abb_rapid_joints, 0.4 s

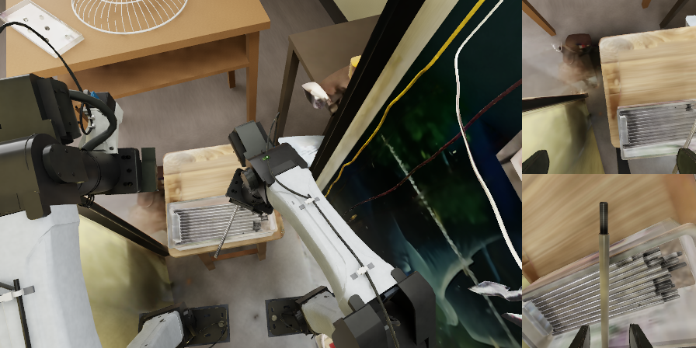R joints 22 85 68 -62 -10 48, 258 -12 130, 10 23 -97, -41 -88 -25, 29. L joints 12 78 97 -84 5 12, 276 192 295, 44 -1 -90, -2 -100 0, 92. Camera 62 -5 732, 40 -8 -91, -9 -99 4
T_ROB_R: MoveAbsJ [22.4,84.7,67.6,-62.1,-10.0,48.4], vmax, fine, tool0;
T_ROB_R: g_MoveTo 29.0;
T_ROB_L: MoveAbsJ [11.9,77.8,97.3,-84.2,5.5,11.9], vmax, fine, tool0;
T_ROB_L: g_MoveTo 92.2;

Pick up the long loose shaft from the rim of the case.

T_ROB_R: MoveAbsJ [23.7,87.9,65.2,-56.8,-9.6,50.7], vmax, fine, tool0;
T_ROB_R: g_MoveTo 27.7;
